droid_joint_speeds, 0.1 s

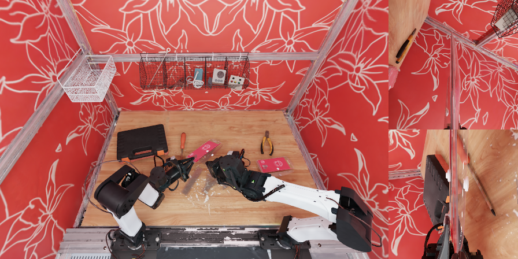R joints 56 76 47 -3 14 97, 254 0 177, 67 54 -50, -37 -34 -86, 1. L joints -29 98 14 84 21 -118, 293 71 140, 65 -76 1, 35 32 88, 9. Camera -133 58 875, 64 0 -77, 0 -100 -1

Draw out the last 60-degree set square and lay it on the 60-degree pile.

[0.01, -0.94, -1.13, 1.28, 0.01, -0.25, 1.00, 0.02, -0.03, 0.01, -0.07, 0.02, -0.01, 0.94]
